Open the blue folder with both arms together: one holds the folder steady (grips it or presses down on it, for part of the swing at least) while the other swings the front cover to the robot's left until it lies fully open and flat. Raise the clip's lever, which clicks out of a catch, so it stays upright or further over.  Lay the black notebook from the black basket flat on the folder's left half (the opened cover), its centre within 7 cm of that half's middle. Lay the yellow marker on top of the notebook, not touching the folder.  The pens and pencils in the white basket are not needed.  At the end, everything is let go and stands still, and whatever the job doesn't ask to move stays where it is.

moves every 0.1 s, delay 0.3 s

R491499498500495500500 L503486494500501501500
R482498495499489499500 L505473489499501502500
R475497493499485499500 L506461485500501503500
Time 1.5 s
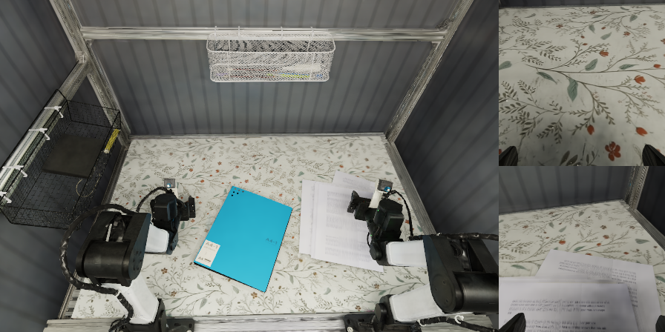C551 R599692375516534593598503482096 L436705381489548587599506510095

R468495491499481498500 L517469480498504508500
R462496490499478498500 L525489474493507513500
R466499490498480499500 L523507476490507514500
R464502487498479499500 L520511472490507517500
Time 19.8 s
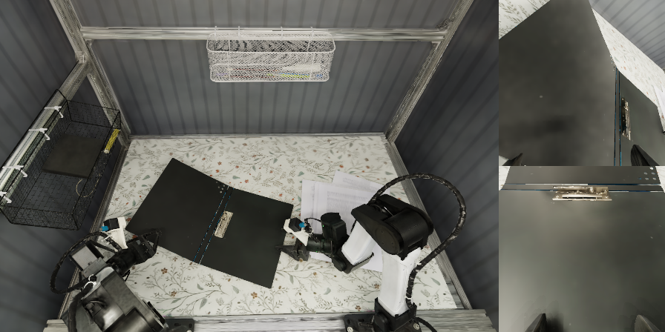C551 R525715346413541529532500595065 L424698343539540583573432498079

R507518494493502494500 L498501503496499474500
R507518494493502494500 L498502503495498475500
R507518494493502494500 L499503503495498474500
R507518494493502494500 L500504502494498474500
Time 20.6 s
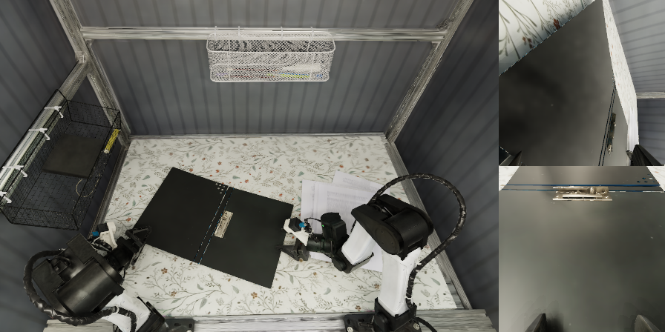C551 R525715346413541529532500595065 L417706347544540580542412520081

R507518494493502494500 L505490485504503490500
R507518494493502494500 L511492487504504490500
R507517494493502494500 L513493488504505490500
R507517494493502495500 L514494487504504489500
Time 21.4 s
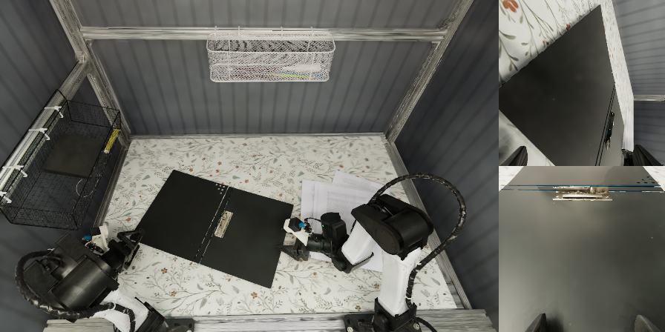C551 R525715346413541529532500595065 L413704343544541580542412522081

R507518494493502494500 L514491493505502489500
R507518494493502494500 L515491495505501489500
R507518494493502494500 L513491496505501489500
R507517494493502494500 L512491497505500489500
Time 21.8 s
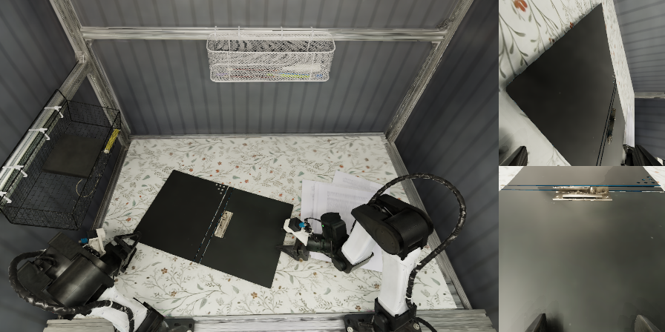C551 R525715346413541529532500595065 L412705340545541579542412521081

R507517494493502494500 L512491498505500489500
R507517494493502495500 L510491498505500490500
R507517494493502495500 L509493499504500492500
R507517494493502495500 L507495499503500494500
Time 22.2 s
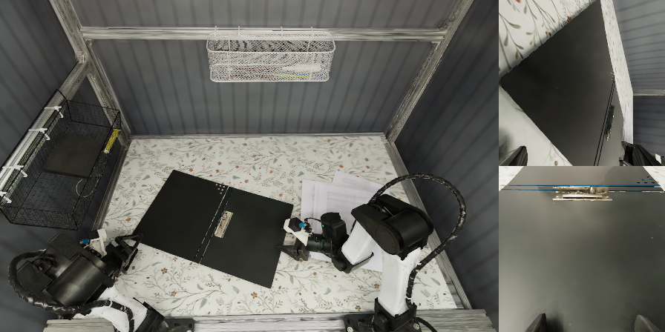C551 R525715346413541529532500595065 L414704340547539579540411520081

R507518494493502494500 L505496499502500496500
R507518494493502494500 L503498500
R507518494493502494500
R507518494493502494500
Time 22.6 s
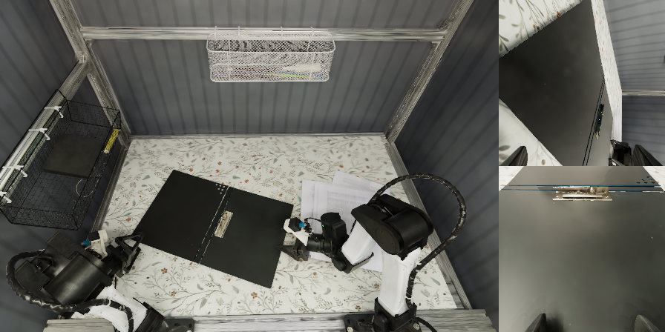C551 R525715346413541529532500595065 L416702340549533580534408517081

R507518494493502494500
R507517494493502494500
R507517494493502495500
R506506496495502496500 L501485498
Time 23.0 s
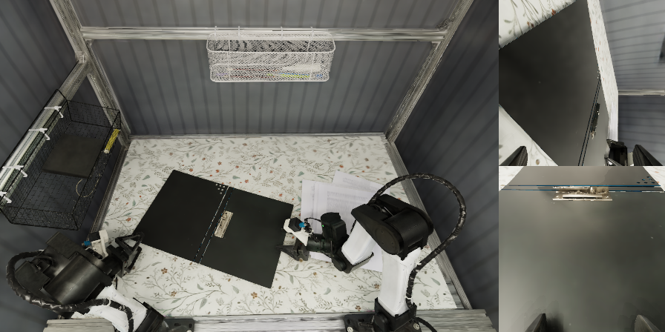C551 R525715346413541529532500595065 L416702340550532581533407517081

R504495497496501497500 L502469496499501502500
R503486499497501498500 L516470492496506506500
R501476501500501500500 L527479488493512511500
R500476503 L528494487491511509500
R499480504504500502500 L534505484488513509493
R499487504503500502500 L537511482487514512493
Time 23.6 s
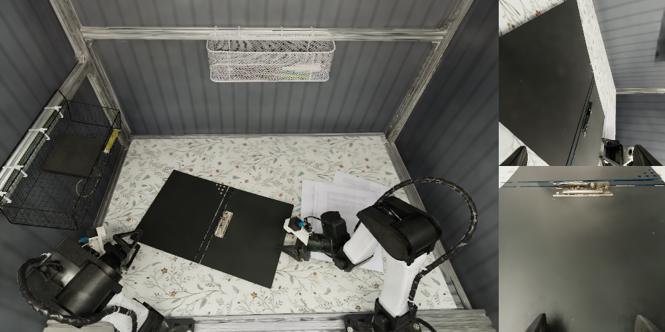C551 R526714345415545528532503595065 L419694338551534579537408515081

R499489505504500502500 L531510484489512511500
R498486506505500503500 L531511483488513514492
R497485507506500503500 L531513483487513515492
R483485509505502501500 L538514481486515518489
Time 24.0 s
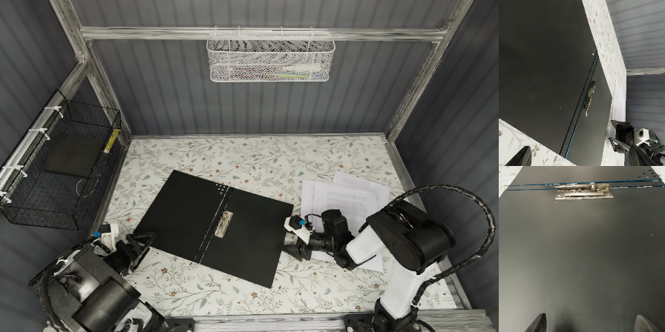C551 R526712344415546527532504595065 L430694335558544568547413516075

R468488511503503499500 L536515481487514520492
R471491510502503499500 L519513486489507515500
R470496512499506497500 L514514490489505516492
R471503512496508494500 L515515493490506518492
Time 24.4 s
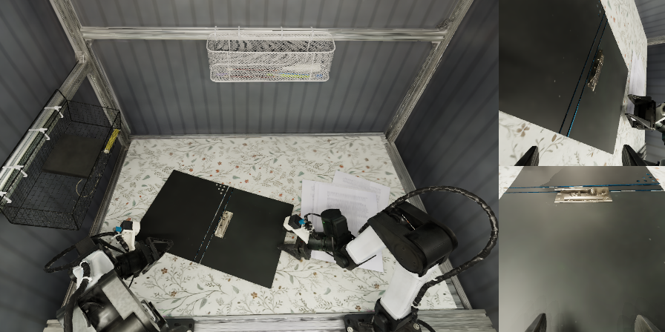C551 R522710345415545528531501595065 L443696330561558554563423511060

R462503512495509493504 L522515495492510522488
R458506511495509492500 L518514499494508525492
R461511512493510491500 L511514508496505526488
R463514513493511490500 L508514514499504527491
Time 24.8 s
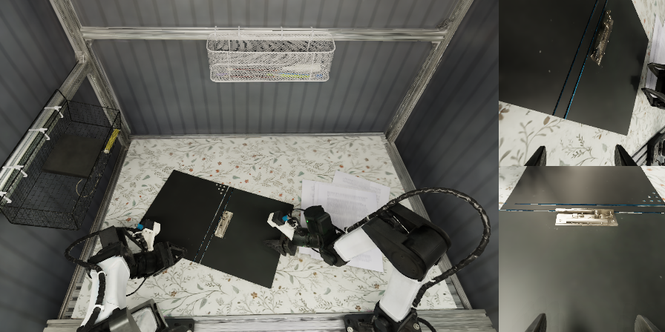C551 R510706348417547530533498594066 L453698326560570539574433507049

R478513510494509493500 L505511524503503528487
R492512507495507495500 L504507533508504528491
R503512505496506496500 L504502544512504527489
R502509504497504498500 L505500550515504526493
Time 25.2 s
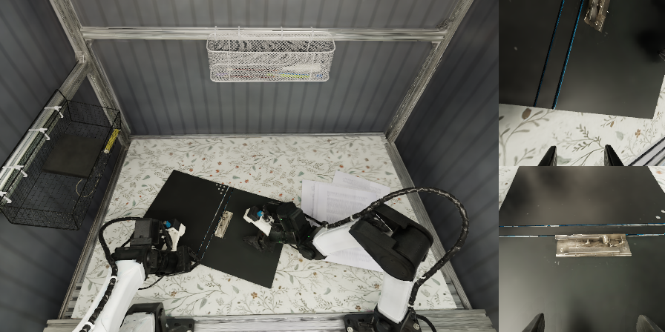C551 R496706350422553533537498593068 L461704323549584523587451496033

R501512505498503499500 L507497555519505525495
R500517505 L509495558521506524500
R499514504 L503492548519503518500
R497508505 L503490546519502515500
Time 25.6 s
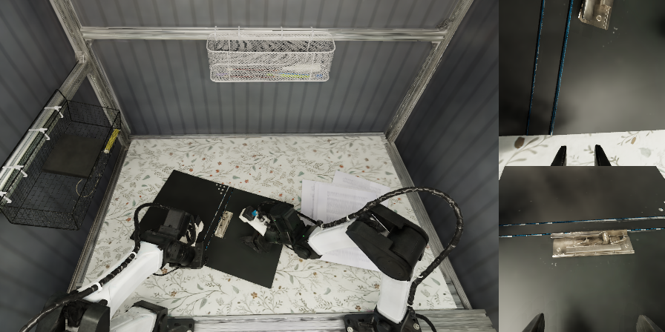C551 R497709350425557534540499591068 L466709329531593519595472483022

R496503506502501504500 L504488543519503513500
R496505505502501504500 L507489543518504513500
R497506504502501503500 L507488539517504511500
R499506502501501502500 L503486533515502508500
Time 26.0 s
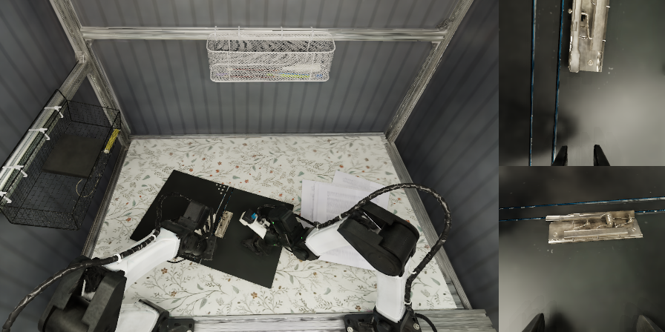C551 R497714350426559533541500591068 L468711338519595525596488475021

R502509500499501500500 L500486526513500506500
R504512499 L499486522511499504500
R505514497498501498500 L500486520510499504500
R506517496497501497500 L500486520510499503500
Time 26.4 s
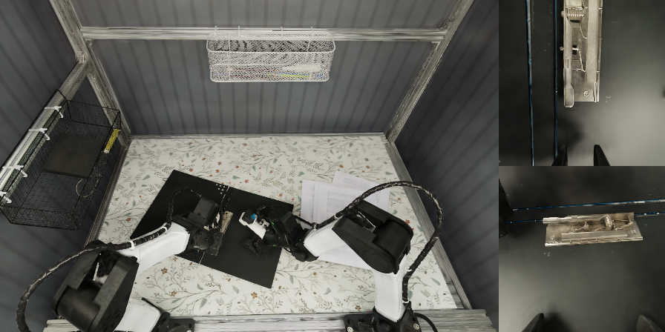C551 R496715351425557534541500591068 L470711343514594530595495469021

R508519495496501495500 L500486520510499503500
R509522494496501495500 L500489516508499503500
R509522494496501495500 L499492511506499502500
R509521494496501495500 L499496506503499501500
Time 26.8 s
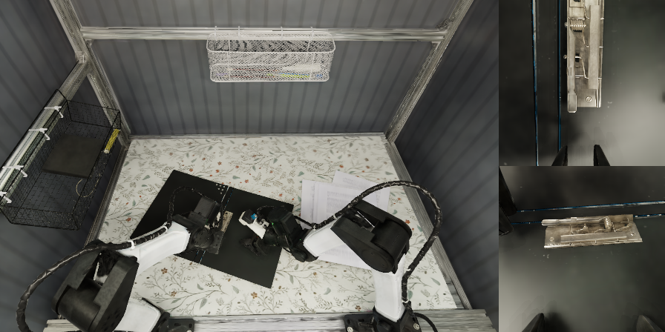C551 R496715351425556534541500591068 L470710345513593533595498469021

R510521494496501494500 L499498503
R510521494496501494500
R510521494495501494500
R510521494495501494500
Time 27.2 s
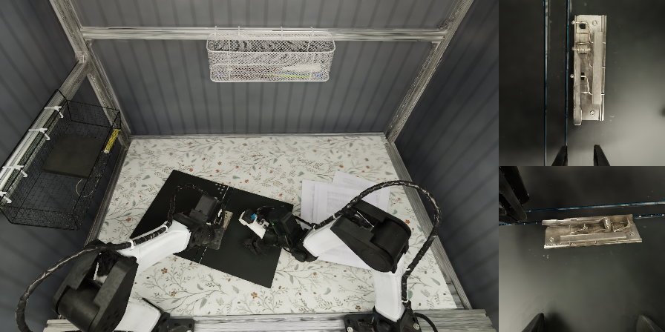C551 R496715351425556534541500591068 L470708347511592538595501470021

R510521494495501494500
R510520493496500494500
R510520493496500494500
R510520492495500494500 L501503504507501497500
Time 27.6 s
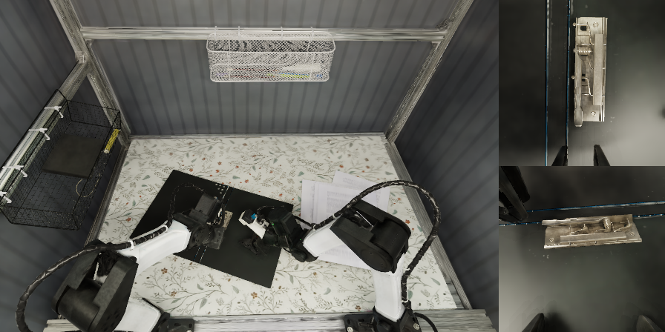C551 R496715351424556534541500591068 L470708348511592538595501470021

R509520492495500494500 L501506508512502495500
R509520492495500494500 L500508506512502496500
R509520492495500494500 L500507506511502497500
R510520492495500494500 L501503510510502497500
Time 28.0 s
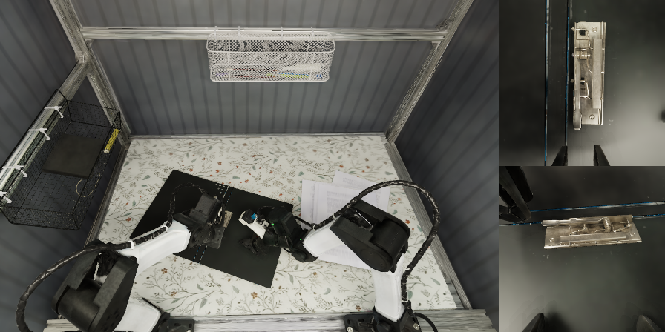C551 R496715351424556534541500591068 L471709349513590542595501469021

R509520493495500494500 L501504510509501497500
R510521492495500494500 L499505507507501498500
R509520492495500494500 L498508504504500499500
R510520492495500494500 L497512502
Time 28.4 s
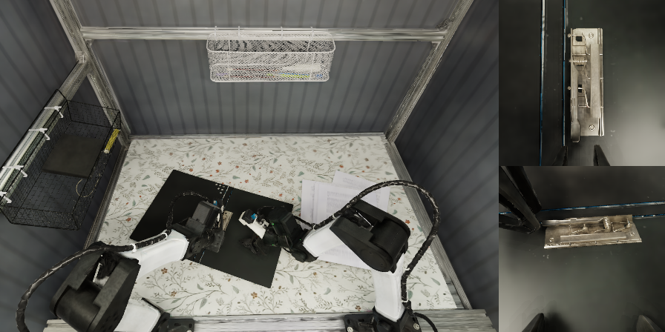C551 R496715351424556534542500591068 L472711350517586549594500467021

R510520492495500494500 L496514500
R510520492495500494500 L495512498
R510520492495500494500 L495509497
R510520493495500494500 L495507498
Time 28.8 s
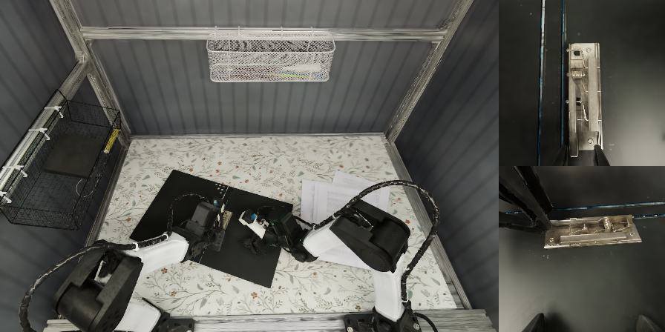C551 R496715351424555534542500591068 L473712352518583552594500466021

R509520493495500494500 L495508497
R509520493495500493500 L494508496499500501495
R510520493495500493500 L495507496499500501495
R510520492495500493500 L497504498499500501495
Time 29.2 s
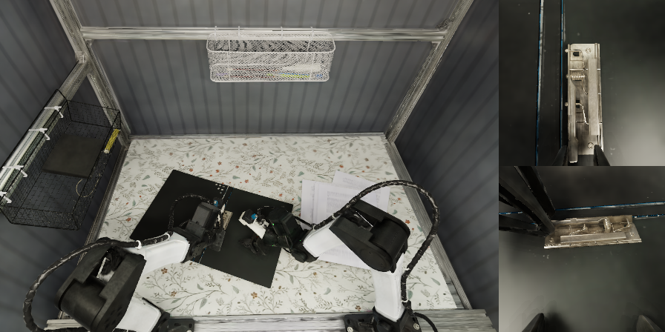C551 R496715351424555535542500591068 L473712352519583553594500467021

R510520492495500494500 L500501500500500500495
R510520492495500494500 L500500500500500500495
R510520492495500493500 L500500500500500500495
R509520492495500493500 L500500500500500500495
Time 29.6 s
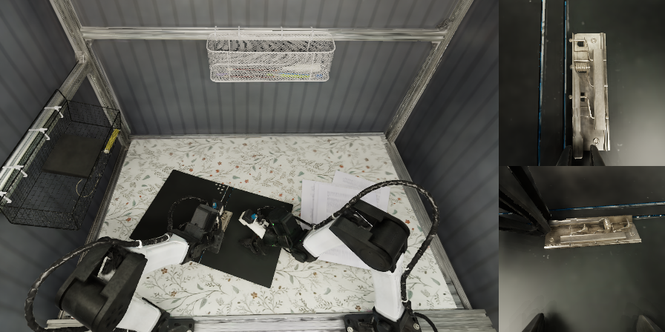C551 R496715351424555535542500591068 L471714351518584552594501467013

R510520492495500493500 L501500500500501499495
R510520492495500493500 L502500499500501499495
R510520493495500493500 L502500499500501499495
R510520492495500493500 L502500499500501499495
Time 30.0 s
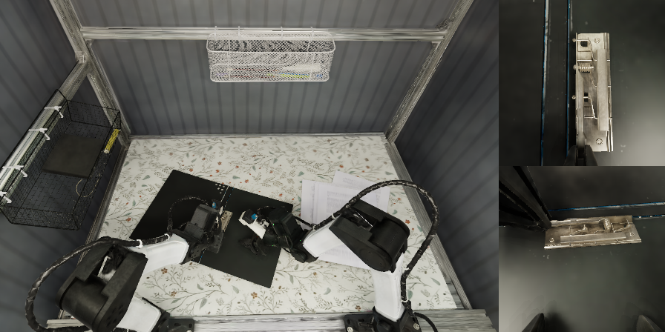C551 R496715351424555535542500591068 L471714352517584552595501467007

R510520492495500493500 L501500500500500499509
R510520492495500493500
R510520492495500493500
R510520492495500493500
R510520492495500493500
R510520492495500493500
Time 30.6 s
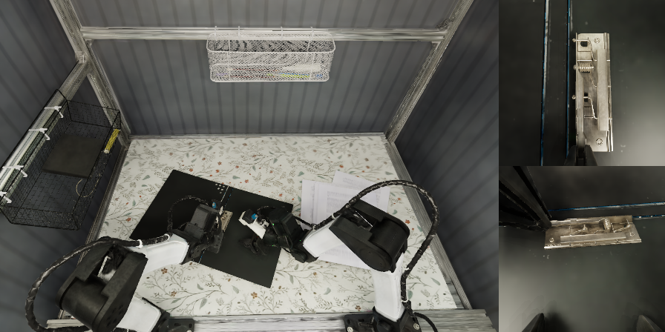C551 R496715351424555535542500591068 L471714352517583553595501467007

R510520492495500493500
R510520492495500493500
R510520492495500493500 L501496500498500500500
R510520492495500493500 L501493500497500501500
R510520492495500493500 L501488501494500502500
R510520492495500493500 L502484502493500503500
R510520493495501493500 L503477506490500504500
R510520493495501493500 L504472510489500504500
R510520493495501493500 L507468516487500504500
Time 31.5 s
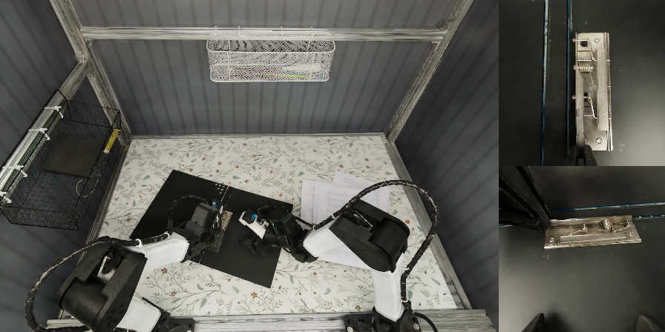C551 R496715351424555534541500591068 L471713351516586549594501467007

R510520493495501493500 L508466520487500505500
R510520493495500493500 L509470524485501505500
R509520491495500493500 L510474525485500506500
R508520490495499493500 L510478527485500505500
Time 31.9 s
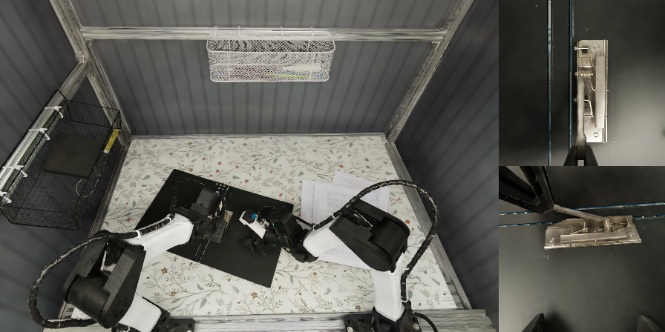C551 R496715352424555535543500591068 L472706355511593536594501467007

R508520489495498493500 L510482527488500505500
R507520488494498493500 L507486520491499503500
R507520487494497493500 L505490517493499503500
R506520486494497494500 L504493515495499503500
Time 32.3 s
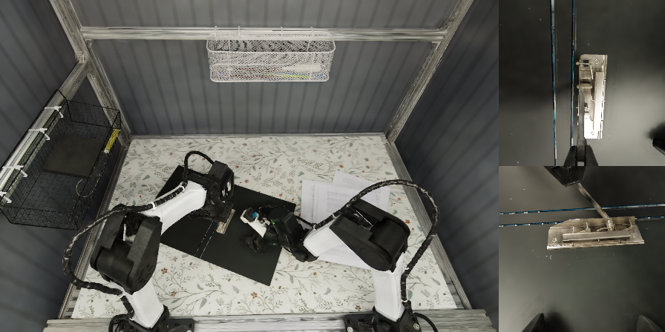C551 R497715353425555538545499589068 L476701363505598518594501466007

R506519486495497494500 L504495516495499503500
R506519486495497494500 L503496514497499502500
R506520486494497493500 L503498513
R506520486494497493500 L503499513499499501500
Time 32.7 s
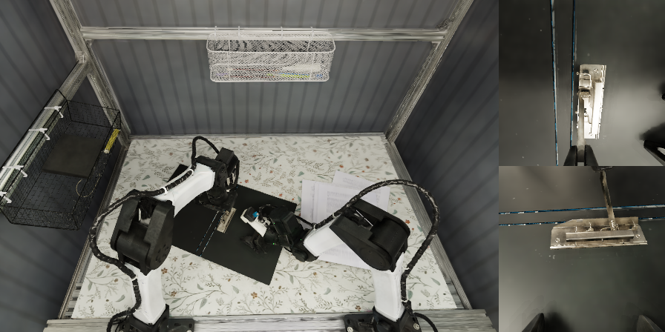C551 R497715353425555538545499589068 L477699367502600510594501466007

R506520486494497493500 L503500514498499502500
R506520486495497494500 L503501515497499502500
R506519487495497494500 L503502514498500502500
R506520486494497494500 L501502510
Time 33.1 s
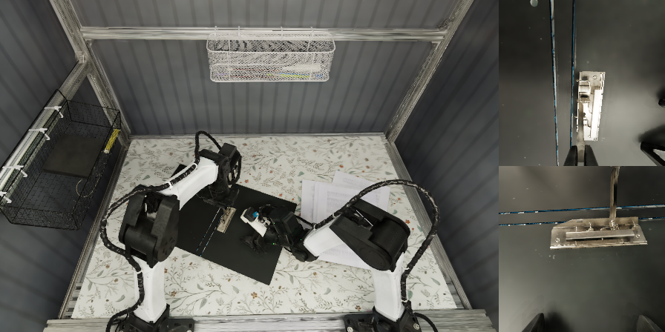C551 R497715353425555538545499589068 L478699370501600506594501466007

R506520486494497493500 L500502507
R506520486494497493500 L499502504
R506520486494497493500 L499502504
R506519487495497494500 L499502504
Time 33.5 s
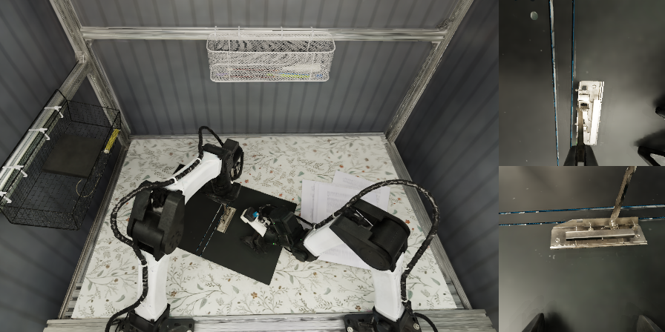C551 R497715353425555538545499589068 L479699372501600505594501466007

R506519487495497494500 L499502504
R506520486495497494500 L498502503
R506520486494497493500 L498502502
R506520486494497493500 L498502501
R506520486494497493500 L499502500
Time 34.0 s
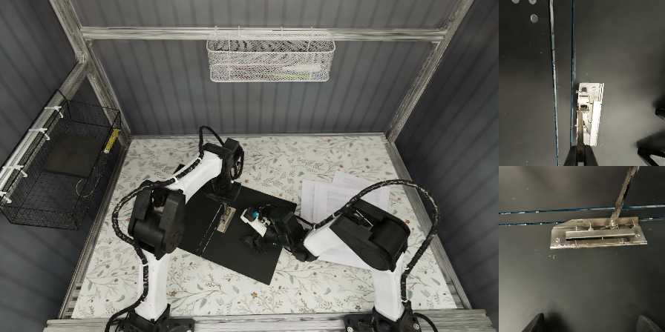C551 R497715353425555538545499589068 L480699373501600505594501466007

R506520486494497494500 L499502500
R506519487495497494500 L498502500
R506519487495497494500 L498502499
R506520486494497493500 L498502499
R506520486494497493500 L498502499
R506520486494497493500 L498502499
R506519486495497494500 L498501498
R506519487495497494500 L498502498
R506520486494497494500 L498502498499499501527
R506520486494497493500 L498501498499499501527
R506520486494497493500 L498499496499499501516
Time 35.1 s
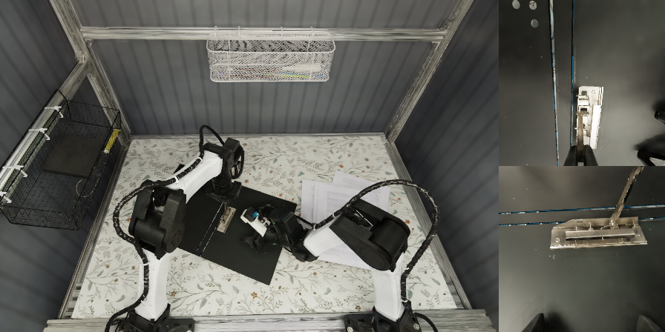C551 R497715353425555538545499589068 L480699374501600505594501466007

R506520486494497493500 L500494494
R506519486495497494500 L501493494
R506519487495497494500 L501493494
R506519486494497494500 L501493495
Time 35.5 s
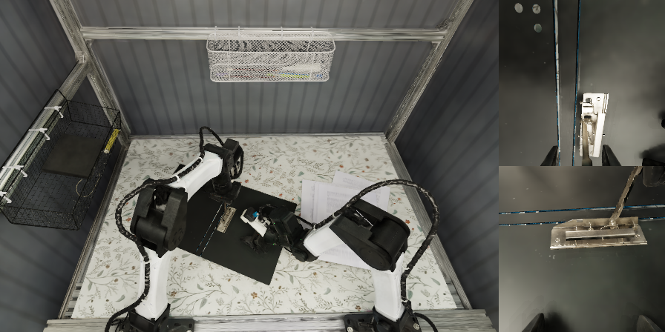C551 R497715353425555538545499589068 L479701375500600505594501467034

R506520486494497493500 L501493496
R506520486494497493500 L499477496501501500516
R506520486494497493500 L497463496502501500516
R506520486494497494500 L497463497502501500508
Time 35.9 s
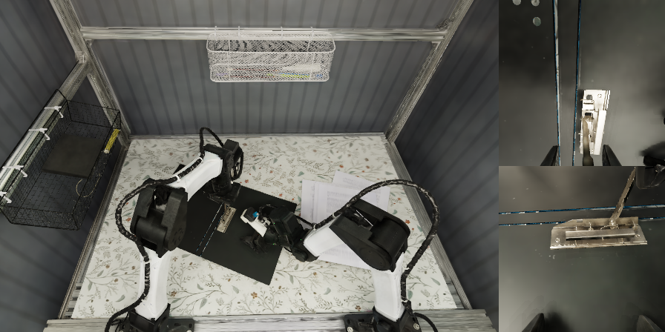C551 R497715353425555538545499589068 L479701374500600504594502467034

R504507488496497495500 L484457495506504501510
R502495490497497496500 L468455489508507504509
R500484491498497498500 L455451484510510507513
R497473494499497499500 L446450484511511509509
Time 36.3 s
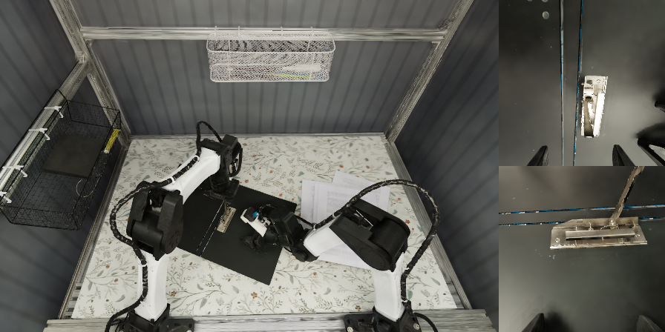C551 R497715353425555538545499589068 L478692372500600506594502467054

R495474496501497501500 L451458487510511509514
R492474499502497503500 L458468489508511509509
R489474502504497505500 L463474491506511509505
R488474502504497506500 L474485495504509507500
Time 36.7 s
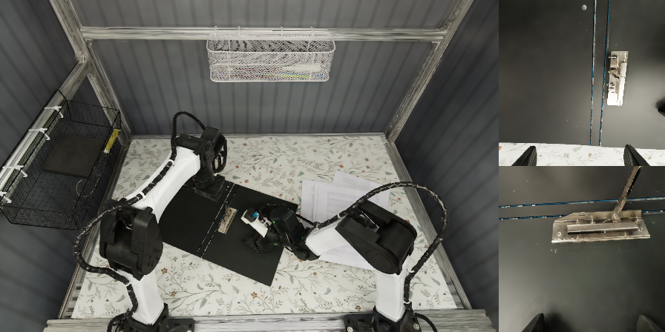C551 R499715351429561534544501590068 L463675367495598518591511461071

R503461499504498507500 L468477494506510507509
R518449496504498507500 L461469491508511508508
R530438495505498507500 L453456490511513510510
R534434497506498508500 L451448490513514511506
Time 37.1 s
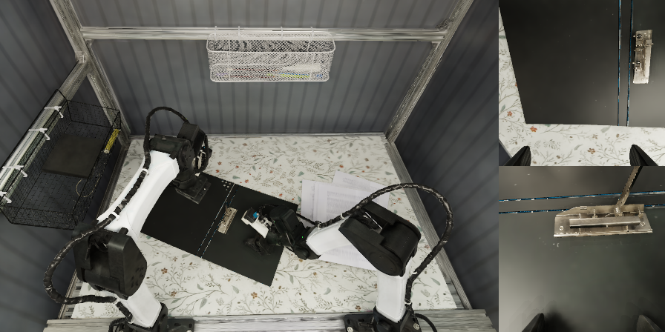C551 R500715350430563533544501590068 L454667363491597524587519455080

R535439496506497507500 L456444493513516513506
R536446491504495505500 L460440499514517513500
R537450488503495504500 L465436504515519514500
R537450487503494504500 L467434505515519514500
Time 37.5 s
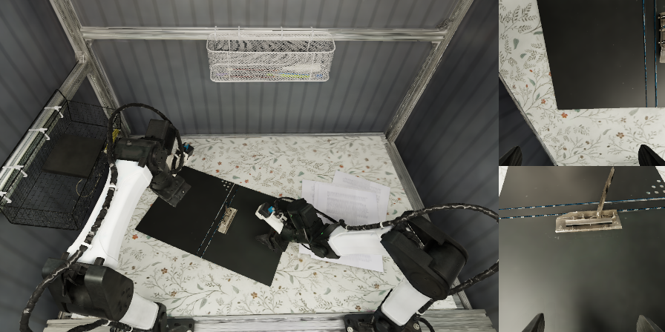C551 R513699348429560536546501589068 L438653358486592536581532451090

R523465488502494504500 L469443506514518512500
R508479490502494503500 L470453508512516510500
R497489493501494503500 L472463509510516509500
R493488497503495504500 L484474511508514507500
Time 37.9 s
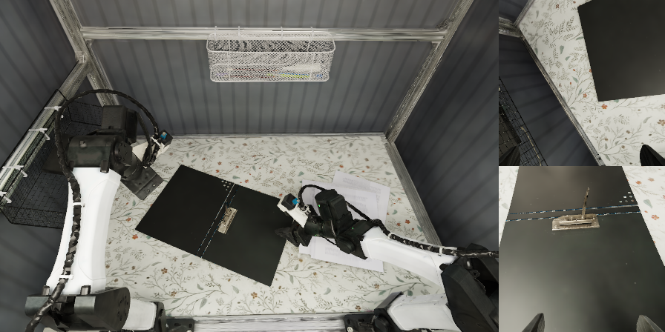C551 R527686347428558538547500588068 L426633357480583551569549447092

R492484500505496505500 L480480516507513506500
R492482502506496506500 L473484519507512505500
R492483503506497505500 L462481521509511505500
R493483504506498505500 L473484522509510504500
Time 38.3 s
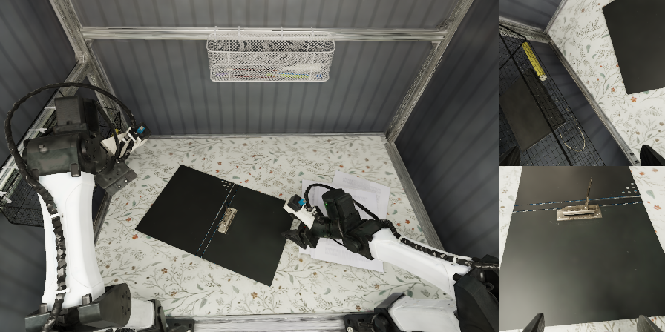C551 R528688344429561534545503589068 L418625356479579558561557444092

R495485504505499504500 L474485525510512504500
R496488504504499503500 L470484526510512504500
R498492503 L460482527511510505500
R499496502 L469484526511510505500
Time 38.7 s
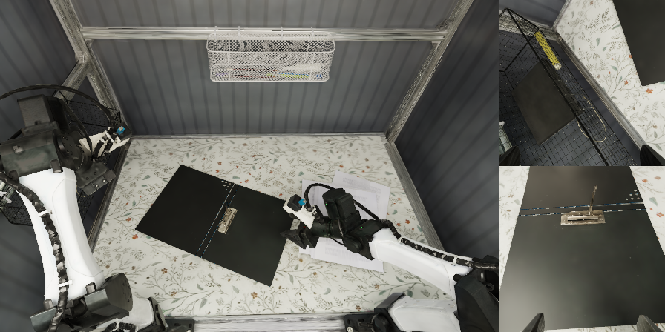C551 R527685344426558534543502590068 L407623356480577560557559443092

R499497502 L475486525510511505500
R500498502 L478485523510510505500
L476484522510509505500
L478487521509508504500
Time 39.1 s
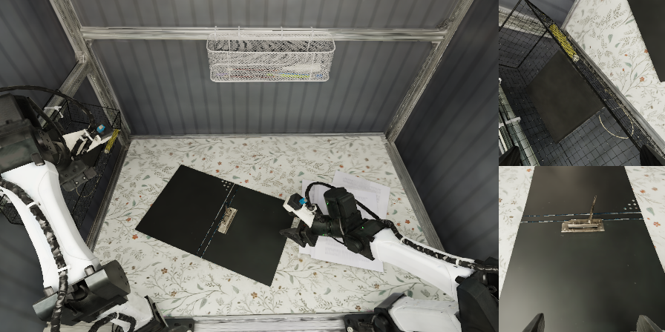C551 R526684345425556534542501591068 L397621358481575564554562443092

R501502500 L481488520508507504500
L484488519508507504500
L485488519508506503500
L485488518508506503500
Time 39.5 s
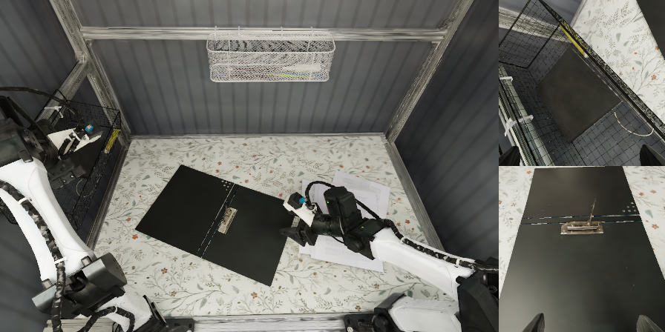C551 R526683345424556535542500591068 L391620360482573566551564443092

R501502500 L485488518508505503500
L485490517507505503500
L488491516507505503500
R501502500 L490491515507505503500
